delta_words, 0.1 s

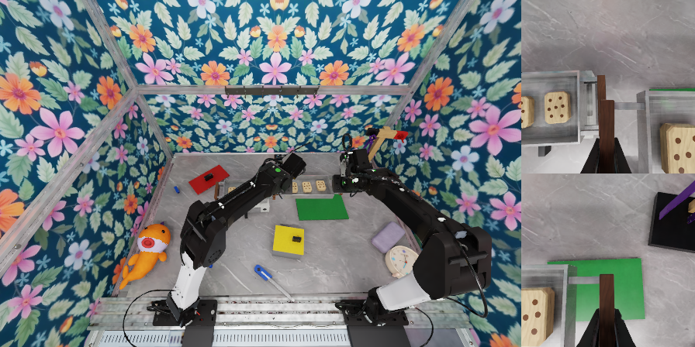R 317 632 454, 0 85 52, 100 0 0, 12. L 65 634 452, 1 84 54, 100 -1 0, 12. Camera 804, 0 77 63, 100 0 0

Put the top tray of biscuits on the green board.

R right 35 up 5 tipaway 3 ccw 2 tipleft 1 close 4 L right 35 up 6 near 4 tipaway 2 ccw 2 close 4
